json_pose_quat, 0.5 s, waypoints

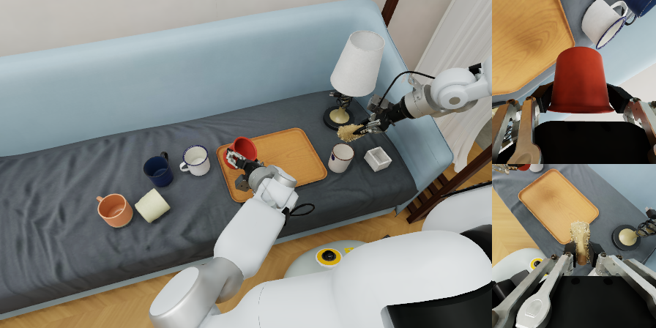R 499 -128 218, 37 42 -83, 73 -68 -1, 23. L 565 253 165, 87 8 -49, 23 80 55, 83. Camera 12 406 974, 52 -17 -84, -31 -95 0
{"right": {"position": [0.499, -0.128, 0.218], "rotation": [0.124, -0.876, -0.381, -0.268], "gripper": 0.023}, "left": {"position": [0.565, 0.253, 0.165], "rotation": [0.469, 0.248, 0.826, 0.190], "gripper": 0.083}}

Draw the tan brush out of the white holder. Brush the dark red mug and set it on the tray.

{"right": {"position": [0.507, -0.004, 0.258], "rotation": [0.089, -0.667, -0.554, -0.490], "gripper": 0.000}, "left": {"position": [0.606, 0.137, 0.191], "rotation": [0.479, 0.455, 0.679, 0.320], "gripper": 0.042}}
